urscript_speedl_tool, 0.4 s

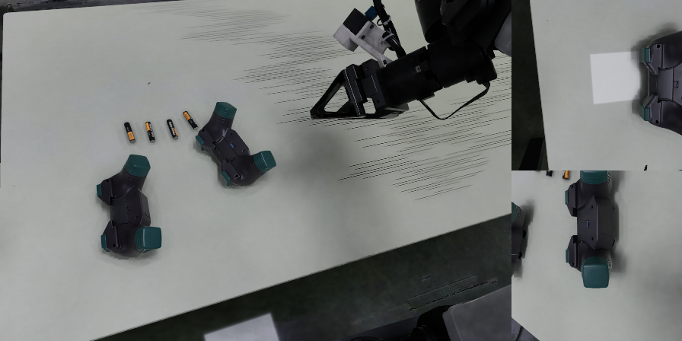R 169 390 337, -64 77 7, 69 54 48, 83. L -255 356 166, 10 94 33, 95 -19 24, 39. Camera 562, 12 86 50, 99 -14 0

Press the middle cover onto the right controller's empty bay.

speedl(in_tool([0.001, 0.004, -0.011, 0.00, 0.00, 0.00]), a=5) # right
rq_move(23) # right
speedl(in_tool([0.000, 0.000, 0.001, 0.00, 0.01, 0.00]), a=5) # left
rq_move(145) # left
